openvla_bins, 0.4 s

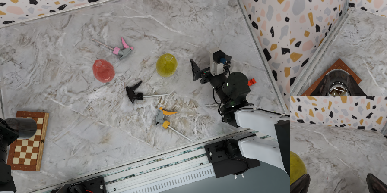R 223 -149 705, -34 -84 42, 93 -37 0, 92. L -466 91 587, -50 -46 73, 76 -64 11, 29. Camera 764, 0 -18 -98

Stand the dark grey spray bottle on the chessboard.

128 128 128 128 128 128 255 128 128 129 128 128 128 59
